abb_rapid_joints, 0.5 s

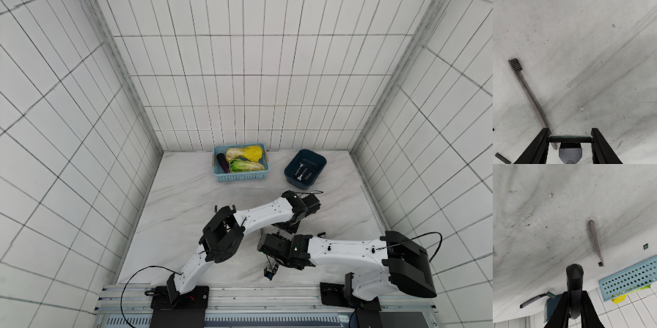R joints 77 85 48 -34 30 -90, 178 -50 78, 56 10 -82, 31 89 33, 12. L joints -63 129 112 -70 -15 -37, 247 -79 83, 25 6 -97, -41 -90 -16, 38. Camera -118 61 892, 65 0 -76, 0 -100 -1
T_ROB_R: MoveAbsJ [76.5,84.9,47.7,-34.1,29.7,-90.0], vmax, fine, tool0;
T_ROB_R: g_MoveTo 12.1;
T_ROB_L: MoveAbsJ [-62.6,128.9,112.4,-69.6,-14.8,-36.9], vmax, fine, tool0;
T_ROB_L: g_MoveTo 37.7;

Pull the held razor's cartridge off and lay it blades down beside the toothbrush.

T_ROB_R: MoveAbsJ [76.5,84.9,47.7,-33.9,29.5,-90.1], vmax, fine, tool0;
T_ROB_R: g_MoveTo 0.0;
T_ROB_L: MoveAbsJ [-61.7,131.5,117.8,-71.7,-14.5,-35.9], vmax, fine, tool0;
T_ROB_L: g_MoveTo 0.0;
